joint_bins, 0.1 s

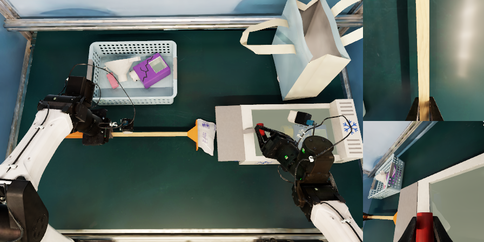R joints 2 73 25 17 -25 36, 345 -228 114, 77 44 -47, 1 -74 -67, 20. L joints -4 111 79 -57 14 84, 351 236 57, -1 -23 -97, -100 0 1, 12. Camera 150 -1 853, 29 1 -96, 0 -100 -1

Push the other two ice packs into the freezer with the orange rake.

128 128 128 128 128 128 0 122 129 129 129 127 121 0
